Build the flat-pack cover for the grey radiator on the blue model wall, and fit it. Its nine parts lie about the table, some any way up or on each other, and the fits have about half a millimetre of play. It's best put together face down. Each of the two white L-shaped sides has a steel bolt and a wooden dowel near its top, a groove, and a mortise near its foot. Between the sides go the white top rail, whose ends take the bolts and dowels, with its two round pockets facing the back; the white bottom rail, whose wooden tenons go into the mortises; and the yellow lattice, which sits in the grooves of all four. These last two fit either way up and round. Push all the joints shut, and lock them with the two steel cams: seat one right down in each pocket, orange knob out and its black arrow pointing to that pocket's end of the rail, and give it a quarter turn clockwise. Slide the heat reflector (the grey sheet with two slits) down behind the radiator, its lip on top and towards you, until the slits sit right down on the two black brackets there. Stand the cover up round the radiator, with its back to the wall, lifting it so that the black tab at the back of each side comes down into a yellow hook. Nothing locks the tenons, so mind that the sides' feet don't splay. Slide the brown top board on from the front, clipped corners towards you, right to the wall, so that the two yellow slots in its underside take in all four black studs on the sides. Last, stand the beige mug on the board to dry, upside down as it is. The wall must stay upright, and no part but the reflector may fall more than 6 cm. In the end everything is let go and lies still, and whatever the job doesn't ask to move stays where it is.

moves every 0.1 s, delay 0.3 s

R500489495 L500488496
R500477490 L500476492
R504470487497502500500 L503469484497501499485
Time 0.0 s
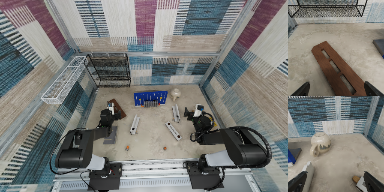C551 R586669356505517598600505494093 L431681360497548588600502502092

R509474486492503499500 L505466480495501499485
R514497489482504499500 L506485474488501498478
R518515490475505500500 L507507469482501497486
R519526489472505500500 L507521467478501497481
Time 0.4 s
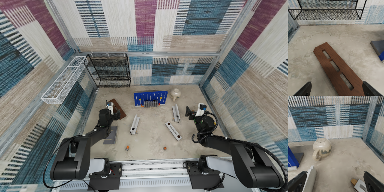C551 R587657353506513599600505494093 L431672357497547588600502502078

R518526487472505501500 L507523467479501497488
R516520487475505501500 L507517467480501497478
R515513488478504501500 L508513466481501497484
R515511487479504502500 L507512466481500498484
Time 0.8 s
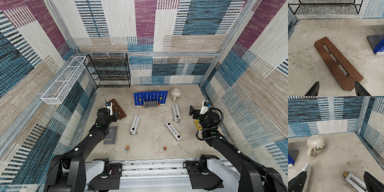C551 R593659351513533594599503485093 L432675349498562579600501501054

R517510487479504502500 L507513465480500498492
R517510487478504503500 L506513466481500499491
R517512486477504503500 L505512467482499499495
R516512485477504504500 L505512465481499499500
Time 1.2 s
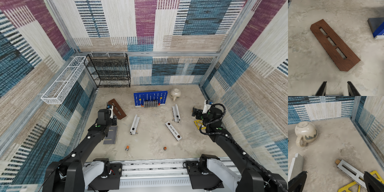C551 R598662349517549586598502480093 L434678341500573568600500500034

R515512484477503505500 L505512464480499499500
R514511484479503506500 L504511464480499500500
R511509485481502506500 L504511465482499501500
R506508487485501505500 L503511470484498501500
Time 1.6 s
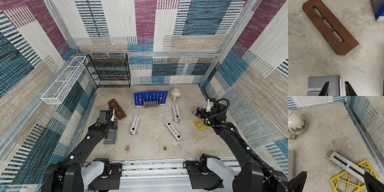C551 R605663346520566573596500473093 L436682333501584554600499500028

R504506488487501504500 L501510473486498501500
R504505489488501504500 L500508478488498501500
R505503491490501504500 L499507480489498501500
R505502492491501504500 L500506482490498502500
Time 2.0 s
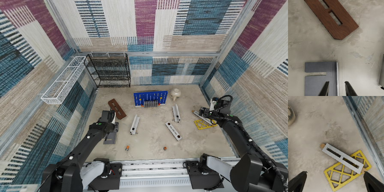C551 R609665344520578560595500469093 L438684325502591541600498499028

R504502492492500503500 L500505483491499502500
R504502493492500503500 L500505483491499502500
R504502493492500503500 L499505483491498501500
R502501494493500503500 L499505485492498501500
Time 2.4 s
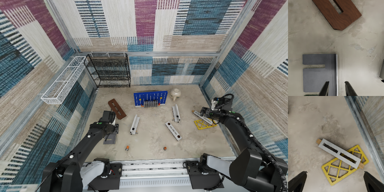C551 R612666342519583552594500466093 L438686321501594533600499500028

R500500495495500502500 L498503488494499501500
R498500495497499502500 L499502491495499501500
R498499496 L499502492496499501500
R499499497 L499501493496499501500
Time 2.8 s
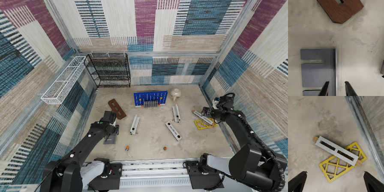C551 R613667341518586547594500465093 L439687318501596529600499501028

R499499497 L498501493496499501500
R499498498 L498501494497499501500
L499501495
L499501497
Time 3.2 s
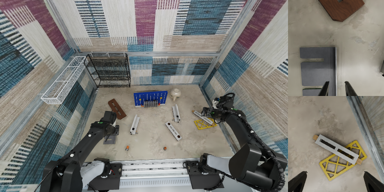C551 R613667340517587546594500465093 L439687317500596527600499501028

hold
hold
hold
hold
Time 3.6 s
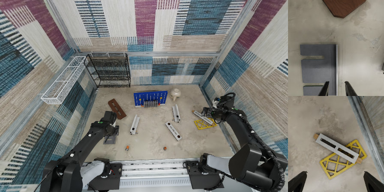C551 R613667340516588545594501466093 L438687316500597525600500502028

R502507503495490498489 L500508500
R503513506490480496489 L500516500
R503518508487474496483 L500525501
R501520507486471496488 L500530502
R499519505487470497487 L501525505
R499519504488469497493 L501519507504500500500
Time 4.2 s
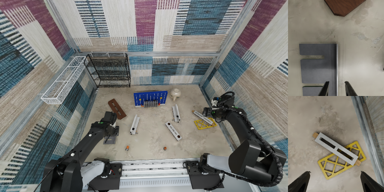C551 R614669342513590542597497475080 L438689315499597524600500502028

R499518503489470498493 L501511509505500500500
R498517501490472499500 L501506507504500500500
R498517502490472500500 L501503506503500500500
R498519502490470501500 L501503503
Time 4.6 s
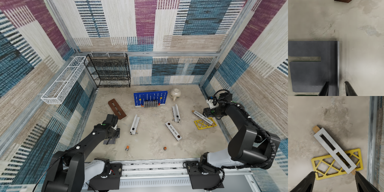C551 R615674345506594533600492503064 L438697315499598522600501502028

R498520502490469503500 L501503502
R497522500490468504500 L500503501
R496522499490467505500 L500503501501500500472
R495523499490465506500 L500502500501500500472
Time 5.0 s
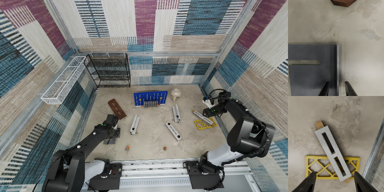C551 R617679348500597526595492530061 L438697316499597524600501502028

R493517496492474505500 L500501500500500500489
R492511492494483505500
R490505488495491504500
R492503490496495504500
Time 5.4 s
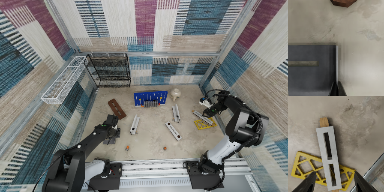C551 R619685352491598518582497557061 L438698316499597525600501502003

R493504491496498503500
R493504492496499503500
R494504493497499503500
R495504494497500502500
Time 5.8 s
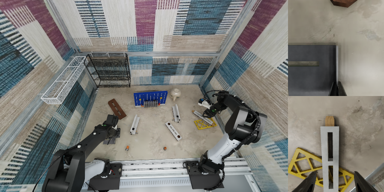C551 R618686351489598516575498566061 L438698316499597525600501502003

R496504496
R498504497
R498503497
R498503498
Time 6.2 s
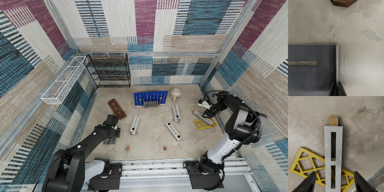C551 R617686350487598514575501566061 L438698316499597525600501502003

R499502498
R499502498
R499502498
hold
hold
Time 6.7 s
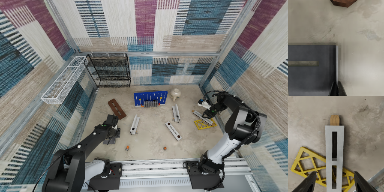C551 R617686350486598513575502566061 L438698316499597525600501502003

hold
hold
hold
hold
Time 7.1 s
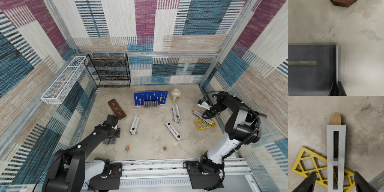C551 R616687349486598512575503566061 L438698316499597525600501502003

hold
R501507501 L500486500
R500515500500499501500 L501472500
R500522500 L505461504504498501497
R501526502 L509454508507497501497
R501523504 L513458510510494502497
R501518506 L514465510510491503497
R501510506 L513469511511489504498
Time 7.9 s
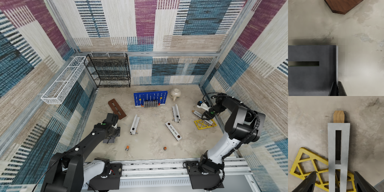C551 R616691348485598510575505566061 L440692318499596527600501501003

R501504506 L511469513512488503497
R501501505 L510467517515486502497
R500501503 L510465519517485501497
R500501503 L512464521518485500497
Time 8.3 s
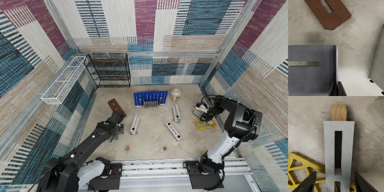C551 R616697348485598510575504566061 L447684321496593536600503504003

R500501502 L513462523520485499498
R499501502501499500460 L513463525520485498497
R500500501501499500460 L513466524520486498497
R500500501500499500460 L513467525520486497497
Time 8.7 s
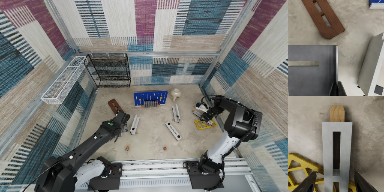C551 R616697349485598511575504566061 L452678324491588547599503514003

R500500500500500500465 L514466526521486496497
R499500500500500500465 L516465528523485494497
R499500500500500500465 L518464529525485492497
L518465529525485491497
